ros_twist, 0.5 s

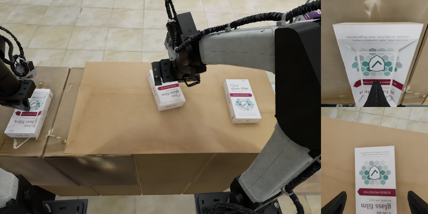R 382 -94 70, 45 19 -88, 21 -97 -10, 93. L 297 342 39, -3 0 -100, -5 -100 1, 0. Camera -52 -20 558, 55 -6 -84, -5 -100 4

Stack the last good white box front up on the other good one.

right_twist: {linear: {x: 0.000, y: 0.000, z: 0.000}, angular: {x: 0.00, y: 0.00, z: 0.00}}
right_gripper: {position: 0.094}
left_twist: {linear: {x: 0.004, y: 0.001, z: 0.153}, angular: {x: 0.00, y: -0.01, z: 0.00}}
left_gripper: {position: 0.041}
